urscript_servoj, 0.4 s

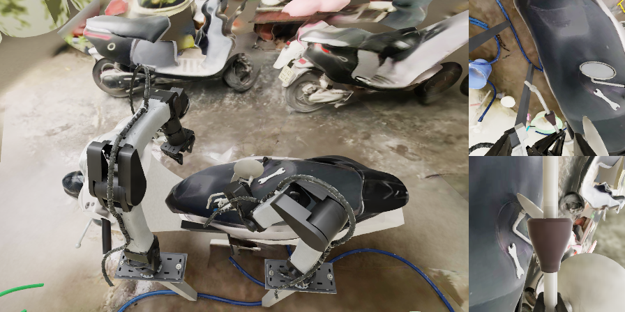R joints 48 96 23 26 29 -78, 281 -38 1000, 76 12 -63, 56 36 75, 8. L joints -9 104 93 -79 6 -75, 326 160 1137, -4 -11 -99, 91 -41 1, 51. Camera -143 -36 1834, 57 3 -82, 6 -100 0
servoj([0.8419, 1.6727, 0.4089, 0.4523, 0.5145, -1.3646]) # right
rq_move(233) # right
servoj([-0.1582, 1.8224, 1.6161, -1.3857, 0.1128, -1.3045]) # left
rq_move(116) # left

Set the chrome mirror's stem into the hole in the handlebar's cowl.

servoj([1.0056, 1.8359, 0.4454, 0.8866, 0.8042, -1.4957]) # right
rq_move(255) # right
servoj([-0.2034, 1.8982, 1.5974, -1.4047, 0.1036, -1.5294]) # left
rq_move(118) # left
